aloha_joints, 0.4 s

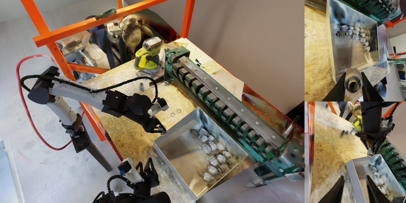R joints -18 43 29 -38 -64 -88, 210 -141 190, 54 76 -35, 76 -27 60, 46. L joints -37 88 62 -13 4 -44, 346 -51 183, 57 -53 -63, -13 -81 57, 31. Camera 137 -301 875, 30 47 -83, 85 -52 1
[-0.650, 1.540, 1.079, -0.218, 0.073, -0.762, 0.33, -0.315, 0.753, 0.511, -0.663, -1.109, -1.539, 0.49]

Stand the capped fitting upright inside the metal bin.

[-0.667, 1.836, 1.421, -0.410, 0.030, -0.434, 0.00, -0.328, 0.764, 0.538, -0.811, -1.118, -1.658, 0.50]
